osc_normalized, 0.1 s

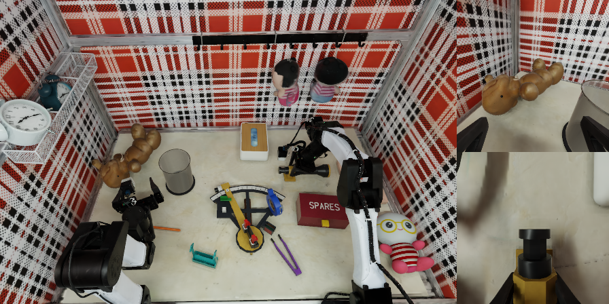R 489 -197 45, 1 44 -90, 100 -3 -1, 36. L 357 357 153, 94 33 -5, 33 -94 8, 93. Camera -124 52 898, 64 0 -77, -1 -100 -1

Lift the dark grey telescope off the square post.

[-0.008, -0.006, 0.000, 0.001, 0.017, -0.014, -0.24, 0.057, -0.017, 0.078, 0.014, 0.025, -0.022, -0.12]
